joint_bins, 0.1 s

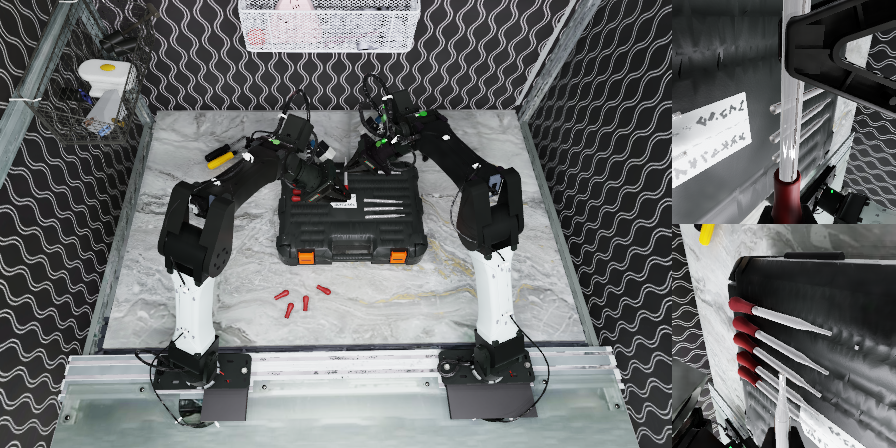R joints 20 130 114 -51 -44 30, 445 -17 138, 1 75 -66, -2 -66 -75, 5. L joints -25 117 91 -40 46 -35, 371 -2 138, -5 -77 -64, 2 -64 77, 10. Camera -148 40 944, 48 -2 -88, -2 -100 2

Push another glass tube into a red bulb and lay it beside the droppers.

128 128 128 128 128 128 0 128 128 128 129 129 128 0
